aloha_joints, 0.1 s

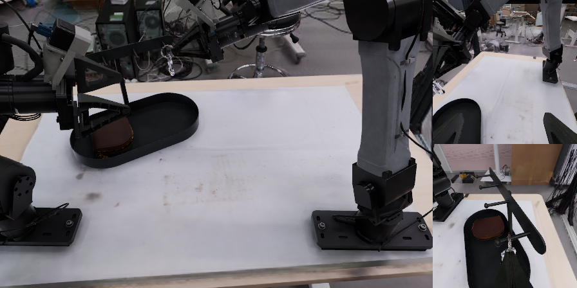R joints 30 111 77 -11 -61 -40, 327 50 177, -14 93 -34, 99 14 -2, 2. L joints -23 15 20 -22 47 13, 121 124 217, 31 -93 -20, -95 -32 0, 91. Camera -326 -36 550, 71 0 -71, 1 -100 1
[-0.395, 0.267, 0.348, -0.382, 0.826, 0.226, 0.98, 0.528, 1.935, 1.351, -0.191, -1.069, -0.690, 0.02]

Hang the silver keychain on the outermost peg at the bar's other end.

[-0.395, 0.267, 0.348, -0.382, 0.826, 0.226, 1.00, 0.528, 1.945, 1.357, -0.173, -1.074, -0.685, 0.00]
